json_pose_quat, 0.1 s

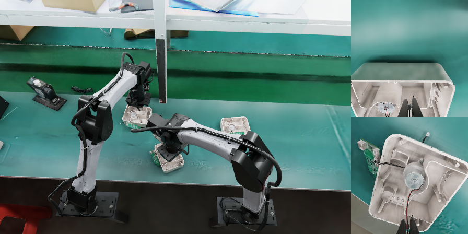R 196 -2 84, 1 5 -100, 71 -70 -3, 4. L 427 157 63, -2 1 -100, -14 -99 -1, 3. Camera -100 -19 884, 51 1 -86, 4 -100 1
{"right": {"position": [0.196, -0.002, 0.084], "rotation": [0.023, -0.922, -0.386, -0.014], "gripper": 0.004}, "left": {"position": [0.427, 0.157, 0.063], "rotation": [0.006, -0.998, 0.068, 0.009], "gripper": 0.003}}

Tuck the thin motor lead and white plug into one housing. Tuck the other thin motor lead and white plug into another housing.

{"right": {"position": [0.197, -0.005, 0.068], "rotation": [0.001, -0.924, -0.381, 0.002], "gripper": 0.000}, "left": {"gripper": 0.000}}
